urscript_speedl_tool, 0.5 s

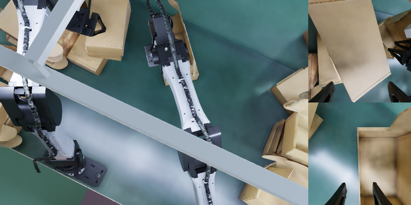R 20 967 403, -8 91 40, 97 -2 23, 42. L -181 851 437, 46 87 17, 84 -37 -40, 83. Camera 1063, 0 97 24, 100 0 0

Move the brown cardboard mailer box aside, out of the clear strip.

speedl(in_tool([0.001, 0.000, 0.001, 0.00, 0.00, 0.00]), a=5) # right
rq_move(141) # right
speedl(in_tool([-0.001, 0.001, 0.001, 0.00, 0.01, 0.00]), a=5) # left
rq_move(29) # left
